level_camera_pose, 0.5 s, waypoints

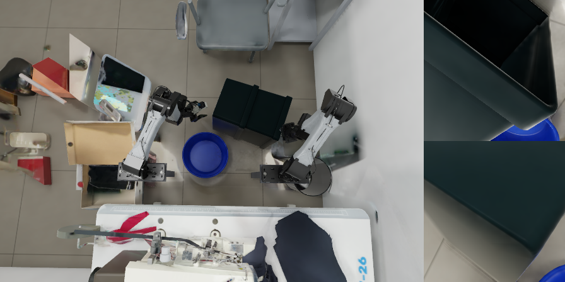R -48 1272 388, 79 56 24, 29 1 -96, 60. L 395 1223 250, -17 95 25, 24 28 -93, 27. Camera 1705, 0 99 16, 100 0 0
R488818347579556524529501404060 L599806313483595525524528407027

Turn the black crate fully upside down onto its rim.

R489823344580557520526499403061 L599806314500599510489510401013
